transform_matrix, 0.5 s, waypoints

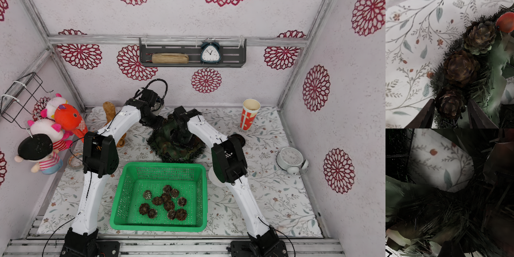R 429 0 49, 4 27 -96, -23 -93 -27, 0. L 549 114 83, 39 -17 -90, -41 -91 0, 41. Camera -140 -56 873, 65 -1 -76, 0 -100 1
right matrix: 0.972 -0.230 0.041 0.429 -0.233 -0.934 0.270 0.000 -0.023 -0.272 -0.962 0.049; gripper: 0.000
left matrix: 0.824 -0.409 0.393 0.549 -0.372 -0.912 -0.171 0.114 0.428 -0.005 -0.904 0.083; gripper: 0.041

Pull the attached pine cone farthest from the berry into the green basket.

right matrix: 0.969 -0.245 -0.001 0.423 -0.239 -0.946 0.218 -0.008 -0.054 -0.211 -0.976 0.021; gripper: 0.001
left matrix: 0.809 -0.409 0.424 0.555 -0.364 -0.913 -0.186 0.112 0.463 -0.004 -0.887 0.099; gripper: 0.000
